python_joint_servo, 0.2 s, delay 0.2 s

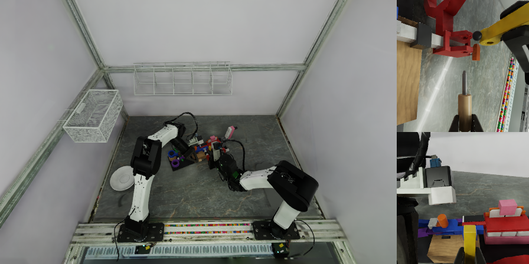R joints 46 100 37 46 20 11, 359 -24 126, 87 40 -28, 40 -91 -8, 9. L joints -19 130 102 -73 48 39, 332 57 86, -37 -66 -65, -63 -33 70, 12. Camera -114 58 871, 64 -2 -77, -2 -100 1
right.servo_j([0.804, 1.743, 0.641, 0.806, 0.344, 0.186])
right.gripper.move(0.009)
left.servo_j([-0.337, 2.263, 1.776, -1.278, 0.831, 0.674])
left.gripper.move(0.012)

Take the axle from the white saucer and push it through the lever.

right.servo_j([0.808, 1.787, 0.633, 0.865, 0.358, 0.179])
right.gripper.move(0.000)
left.servo_j([-0.337, 2.263, 1.778, -1.280, 0.832, 0.675])
left.gripper.move(0.001)
